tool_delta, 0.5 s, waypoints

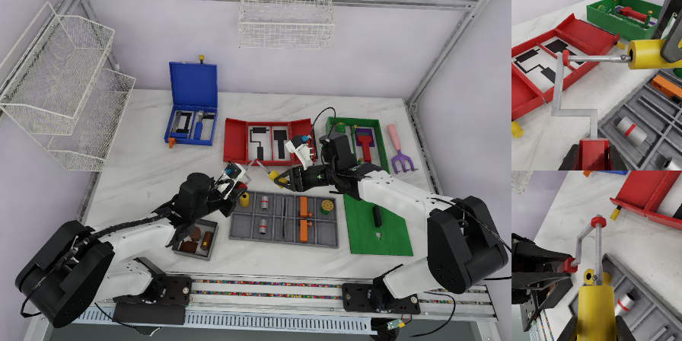R 86 717 394, -81 56 19, 56 63 53, 27. L -27 746 383, 66 45 60, 67 0 -74, 22. Camera 853, 2 86 51, 100 -2 0

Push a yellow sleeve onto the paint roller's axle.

R505500502498504501473 L502506500498501500478
